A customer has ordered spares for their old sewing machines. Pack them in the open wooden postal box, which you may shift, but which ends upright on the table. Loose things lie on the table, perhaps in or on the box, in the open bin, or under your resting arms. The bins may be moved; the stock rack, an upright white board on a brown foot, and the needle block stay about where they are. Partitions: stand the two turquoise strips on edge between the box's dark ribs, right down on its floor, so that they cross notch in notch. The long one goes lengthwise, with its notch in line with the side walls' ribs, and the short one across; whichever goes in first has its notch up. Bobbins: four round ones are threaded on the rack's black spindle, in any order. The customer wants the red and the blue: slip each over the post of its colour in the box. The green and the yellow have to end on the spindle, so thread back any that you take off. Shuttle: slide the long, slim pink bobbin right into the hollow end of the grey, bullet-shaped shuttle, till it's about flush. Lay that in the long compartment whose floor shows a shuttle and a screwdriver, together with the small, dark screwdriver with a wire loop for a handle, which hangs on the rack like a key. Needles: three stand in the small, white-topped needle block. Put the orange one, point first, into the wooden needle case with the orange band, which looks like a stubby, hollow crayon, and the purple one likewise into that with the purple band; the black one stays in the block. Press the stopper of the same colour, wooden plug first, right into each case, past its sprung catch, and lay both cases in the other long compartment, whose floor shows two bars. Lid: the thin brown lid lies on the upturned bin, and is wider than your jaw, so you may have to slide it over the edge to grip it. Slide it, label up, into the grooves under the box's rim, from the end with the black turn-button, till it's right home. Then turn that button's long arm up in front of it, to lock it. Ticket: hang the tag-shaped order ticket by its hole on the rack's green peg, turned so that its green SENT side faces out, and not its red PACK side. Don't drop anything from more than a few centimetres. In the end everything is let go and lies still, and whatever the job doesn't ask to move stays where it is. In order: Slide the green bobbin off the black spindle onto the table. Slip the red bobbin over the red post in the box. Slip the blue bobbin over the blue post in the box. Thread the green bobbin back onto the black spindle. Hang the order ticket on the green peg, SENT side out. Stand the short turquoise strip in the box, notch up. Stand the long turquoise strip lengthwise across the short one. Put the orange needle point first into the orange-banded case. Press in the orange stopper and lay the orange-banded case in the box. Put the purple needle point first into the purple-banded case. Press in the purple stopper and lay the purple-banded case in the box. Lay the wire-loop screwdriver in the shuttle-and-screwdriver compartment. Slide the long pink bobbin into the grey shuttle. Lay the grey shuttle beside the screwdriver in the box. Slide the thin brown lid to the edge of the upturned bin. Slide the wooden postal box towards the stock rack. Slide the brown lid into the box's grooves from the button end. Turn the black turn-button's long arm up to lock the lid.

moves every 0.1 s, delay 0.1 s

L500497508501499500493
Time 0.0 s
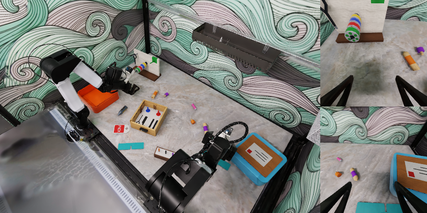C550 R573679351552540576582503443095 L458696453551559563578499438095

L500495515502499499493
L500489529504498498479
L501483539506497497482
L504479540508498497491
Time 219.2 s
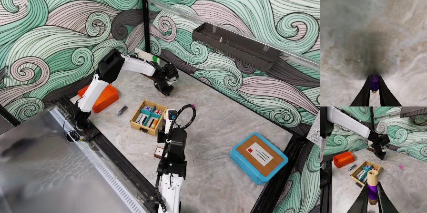C550 R508655359482523596598508516020 L510707444524594525572500430019

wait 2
L499490499
L498481499
L500467495500500499490
L504453493502500496490
L508449494503499494490
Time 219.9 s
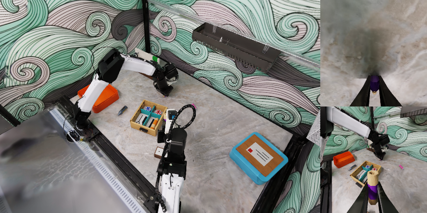C550 R508655359482523596598508516020 L508706443521595523572501430019

R500501503499499502490 L511438492505499490490
R500502506498497504490 L514434489505498487490
R500502509498496506490 L513433485505498486490
R499496508500496505490 L511446488505497489490
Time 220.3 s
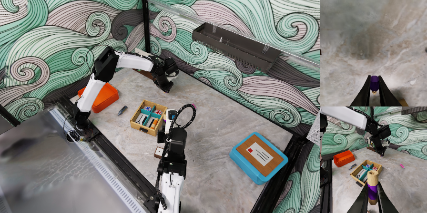C550 R508658359480527594598511517020 L511692440527593525571498430019

R501491513501495508490 L509449488504497489490
R502487519502493511490 L508450487504496489490
R504488524500493514490 L509443486505496487490
R500489518501493511490 L508447490505496488490
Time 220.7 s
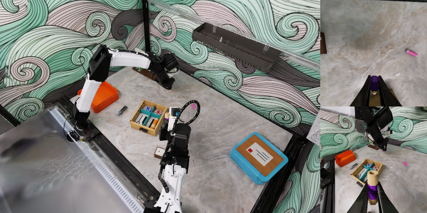C550 R510660364475530592596521519020 L513683436533591526572494431019

R499487516502493511490 L509448489506496486490
R500488516502493511490 L510453489507495485490
R503491519500494512490 L512453487508494483490
R503493520499493513490 L515452484508494480490
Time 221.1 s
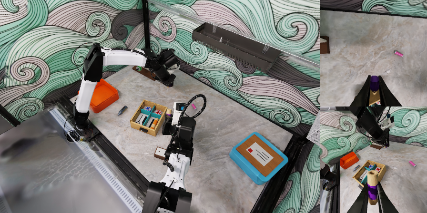C550 R511660370468529590592531522020 L515674431540586530572490431019

R504493524498492516490 L519449480509494476490
R506494529497491518490 L521447477510493473490
R504494524497492516490 L519452482509493475490
R503495524497492517490 L520450480509492473490
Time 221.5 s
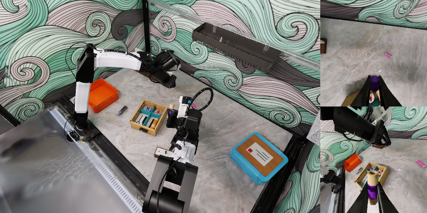C550 R514661379460529587585546524020 L519667422552578536571484432019

R504495525496491519490 L520448479509491471490
R504496522497492517490 L516452483507492474490
R505499521496493517490 L516450482507492473490
R503498518496493516490 L515451483506493474490
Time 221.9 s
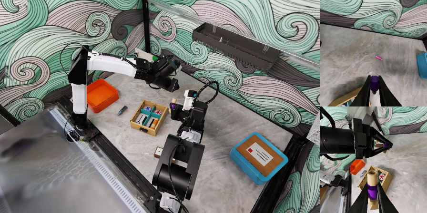C550 R516661386452526584577559526020 L523662415561568541570478432019

R504497517497493514490 L511455487505493477490
R504497514498494512490 L509458490504494479490
R503498510498495510490 L508460492504494481490
R501498506499496507490 L504466494503495484490
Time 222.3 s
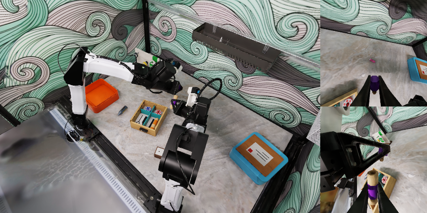C550 R517661391446523581568569526020 L526658409567559545569472433019

R500498502500497505490 L501470495503496486490
R500498500500497503490 L499474495502496488490
R500499499500498502490 L498476496502496489490
L499474496501496489490
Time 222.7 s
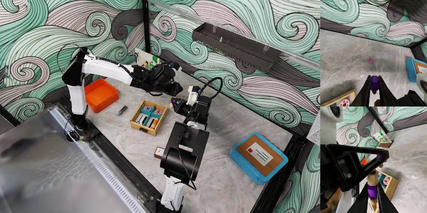C550 R517661393444522580565571526020 L526658407568556547569471434019

L499477495501497489490
L498479494501498490490
L498480494501498490490
R501499501 L498480494501498491490
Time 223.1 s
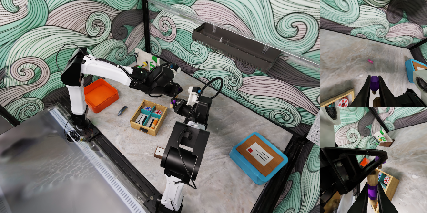C550 R517661392442521578563573527020 L526658406569554548569470434019

R502498501 L498481493500498491490
R502498502 L498481494500498492490
R502498501 L499482495500499493490
R502499501 L499483496501499493490
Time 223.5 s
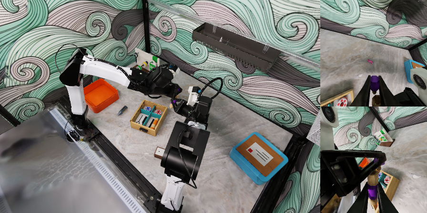C550 R517661392441521578563573528020 L526657405570553549569468435019

L499483496501499494490
L499484496501499494490
L499484496500499494490
L499485497500499494490
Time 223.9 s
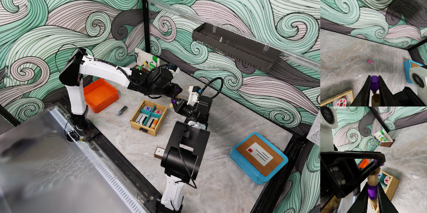C550 R517661392442521578563573528020 L525657405570551549569468435019

L500487498500499495490
L501490500500499496490
L502494502
L501496503
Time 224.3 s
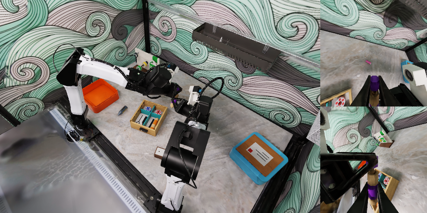C550 R518660393442521579564572527020 L525654404572549549568466435019

R498501499 L501497503
R498501499 L501498502
R498501499
R498501499
